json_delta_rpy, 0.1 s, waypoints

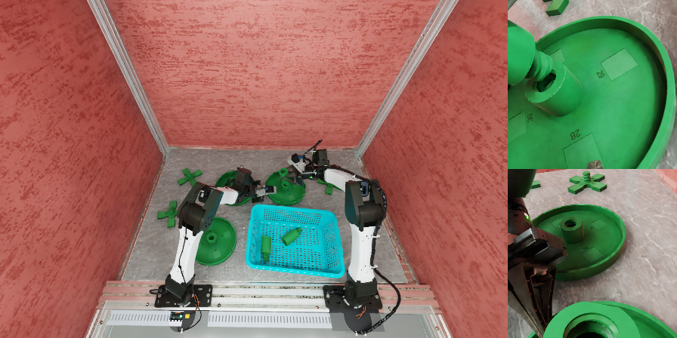R 481 -87 112, 15 93 -33, 98 -18 -6, 40. L 429 -27 34, 23 -86 -46, -91 -3 -42, 1. Camera -110 55 878, 63 0 -77, 0 -100 0

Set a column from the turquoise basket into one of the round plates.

{"right": {"position": {"x": -0.9, "y": -1.8, "z": -12.4}, "rotation": {"roll": -0.3, "pitch": -0.3, "yaw": -0.2}, "grip": 0.00}, "left": {"position": {"x": -3.6, "y": 4.7, "z": -14.5}, "rotation": {"roll": 1.7, "pitch": 2.6, "yaw": 1.2}, "grip": 0.00}}
